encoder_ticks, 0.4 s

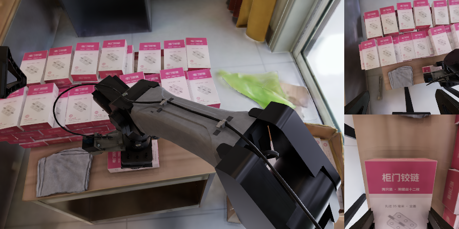R joints 51 127 98 -52 -8 -48, 272 122 42, -1 21 -98, 98 17 3, 61. L joints 14 77 99 -84 6 12, 274 299 325, 48 1 -88, 1 -100 -1, 92. Camera 52 -5 609, 51 6 -86, 6 -100 -3
2626,3488,3164,1453,1959,1497,61,2205,2925,3179,1090,2114,2184,92

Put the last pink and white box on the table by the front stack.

2631,3516,3165,1453,1944,1486,55,2205,2925,3179,1090,2114,2184,92
